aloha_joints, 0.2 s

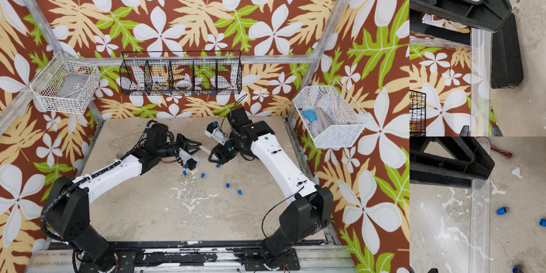R joints 21 90 91 -65 -26 -18, 314 -105 237, 20 55 -81, 74 -63 -25, 53. L joints -32 95 70 2 32 94, 364 -39 234, 36 -87 -34, -29 24 -93, 13. Camera -124 -64 874, 65 0 -76, -2 -100 -1
[-0.565, 1.662, 1.215, 0.041, 0.557, 1.632, 0.14, 0.371, 1.568, 1.592, -1.139, -0.451, -0.315, 0.57]

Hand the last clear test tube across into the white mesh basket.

[-0.562, 1.651, 1.220, 0.057, 0.561, 1.629, 0.00, 0.375, 1.568, 1.587, -1.121, -0.447, -0.307, 0.58]
